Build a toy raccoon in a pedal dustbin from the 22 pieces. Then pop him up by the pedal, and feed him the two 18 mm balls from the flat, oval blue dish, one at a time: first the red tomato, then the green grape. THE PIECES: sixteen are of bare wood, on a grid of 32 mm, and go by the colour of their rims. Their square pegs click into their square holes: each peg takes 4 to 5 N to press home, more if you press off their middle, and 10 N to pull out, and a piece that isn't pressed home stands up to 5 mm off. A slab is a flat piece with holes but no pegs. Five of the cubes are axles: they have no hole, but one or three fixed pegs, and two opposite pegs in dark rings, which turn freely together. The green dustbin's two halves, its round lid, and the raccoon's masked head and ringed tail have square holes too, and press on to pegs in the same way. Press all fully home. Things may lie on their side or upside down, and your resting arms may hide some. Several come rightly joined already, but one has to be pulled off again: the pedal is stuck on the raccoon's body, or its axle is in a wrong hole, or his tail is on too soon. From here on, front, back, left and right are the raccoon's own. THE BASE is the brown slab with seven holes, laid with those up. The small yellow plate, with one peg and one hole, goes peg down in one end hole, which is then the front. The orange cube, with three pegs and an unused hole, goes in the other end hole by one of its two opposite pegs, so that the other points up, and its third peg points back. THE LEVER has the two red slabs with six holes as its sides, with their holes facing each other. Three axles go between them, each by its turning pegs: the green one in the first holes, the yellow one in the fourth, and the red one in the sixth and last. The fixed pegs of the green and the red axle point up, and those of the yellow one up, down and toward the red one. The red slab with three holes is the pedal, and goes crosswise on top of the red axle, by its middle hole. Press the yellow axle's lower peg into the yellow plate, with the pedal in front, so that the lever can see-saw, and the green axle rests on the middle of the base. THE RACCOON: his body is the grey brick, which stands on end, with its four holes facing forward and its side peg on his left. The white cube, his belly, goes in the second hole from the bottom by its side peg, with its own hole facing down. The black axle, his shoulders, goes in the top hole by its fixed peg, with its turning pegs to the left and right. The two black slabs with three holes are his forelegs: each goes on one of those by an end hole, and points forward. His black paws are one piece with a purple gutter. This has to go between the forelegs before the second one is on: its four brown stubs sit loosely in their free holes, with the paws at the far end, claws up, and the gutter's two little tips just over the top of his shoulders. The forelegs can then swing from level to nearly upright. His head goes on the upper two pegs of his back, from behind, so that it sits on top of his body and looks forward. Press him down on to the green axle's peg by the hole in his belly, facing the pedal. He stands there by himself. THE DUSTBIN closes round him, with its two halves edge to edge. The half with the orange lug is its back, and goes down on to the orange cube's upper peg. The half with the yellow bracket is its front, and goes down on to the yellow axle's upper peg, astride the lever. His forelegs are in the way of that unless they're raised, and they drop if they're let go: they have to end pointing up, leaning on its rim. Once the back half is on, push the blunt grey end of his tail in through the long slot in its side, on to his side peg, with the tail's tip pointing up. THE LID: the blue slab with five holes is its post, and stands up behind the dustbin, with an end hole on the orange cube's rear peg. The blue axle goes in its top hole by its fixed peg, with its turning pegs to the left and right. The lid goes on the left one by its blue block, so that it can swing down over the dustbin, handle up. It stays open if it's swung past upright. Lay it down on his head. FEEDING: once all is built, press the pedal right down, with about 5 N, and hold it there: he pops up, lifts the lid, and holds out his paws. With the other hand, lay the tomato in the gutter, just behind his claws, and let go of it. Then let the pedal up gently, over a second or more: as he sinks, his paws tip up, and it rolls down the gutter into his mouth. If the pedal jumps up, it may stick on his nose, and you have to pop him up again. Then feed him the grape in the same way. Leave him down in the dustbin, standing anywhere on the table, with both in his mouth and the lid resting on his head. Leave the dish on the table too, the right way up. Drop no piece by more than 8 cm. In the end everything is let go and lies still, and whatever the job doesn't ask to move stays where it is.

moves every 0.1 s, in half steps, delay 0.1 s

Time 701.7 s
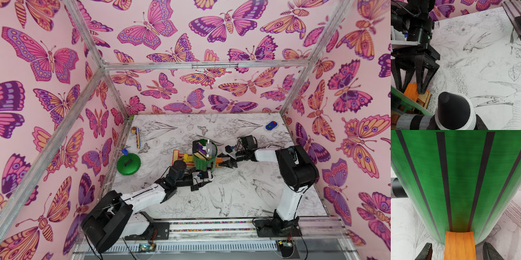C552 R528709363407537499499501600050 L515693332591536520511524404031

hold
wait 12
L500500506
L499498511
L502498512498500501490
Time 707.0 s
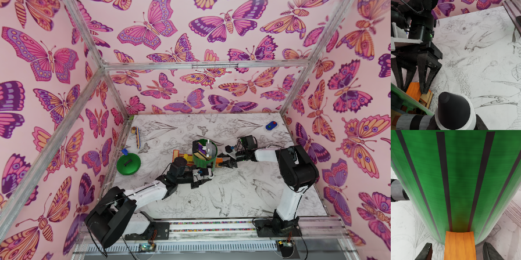C552 R528709363407537499499501600050 L516694335591537518510522403031

L501498504
hold
hold
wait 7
R515492502502498499500
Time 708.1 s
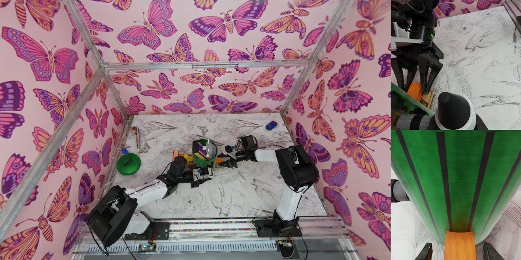C552 R528709363407537499499501600050 L516694335591537518510522403031

R528488504
R537484503
R528488496
R521488487496494501500
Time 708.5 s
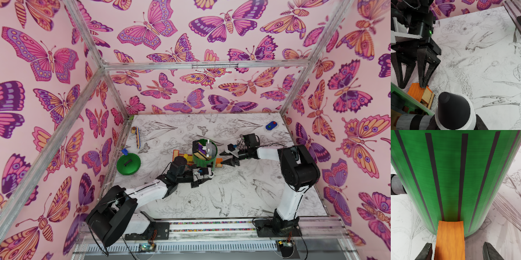C552 R532708366407537501500499600050 L516693335591537518510522403031

R516486485496492501500
R517484488498494501500
R518488490
R517490487496496501500
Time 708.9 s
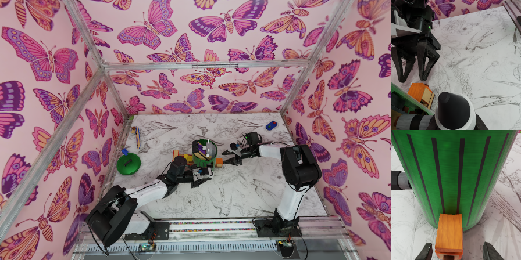C552 R535707366407537499498498600050 L516693335591537518510522403031

R517488488496496501500
R514488490496496501500
R509490489496496501500
R504494486494496502500
